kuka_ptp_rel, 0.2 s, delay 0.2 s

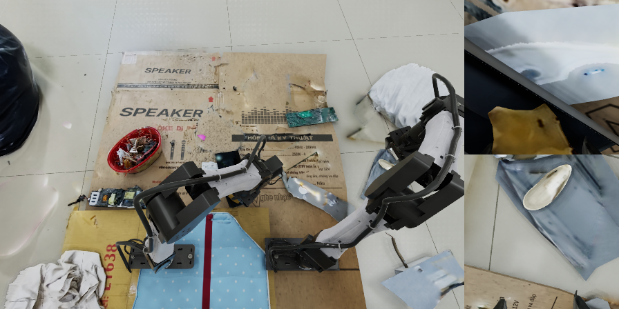R joints -43 117 104 -71 5 30, 298 -511 146, 3 -12 -99, -95 -30 1, 45. L joints -54 114 69 -54 -10 -13, 205 -12 26, 7 22 -97, -66 -73 -21, 59. Camera -1 -2 834, 40 1 -92, 0 -100 -1

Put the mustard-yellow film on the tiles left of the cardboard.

R: GRIP(45.4)
L: PTP_REL {A1 1.72, A2 -1.86, A3 1.73, A4 -4.84, A5 1.76, A6 1.68}
L: GRIP(53.2)
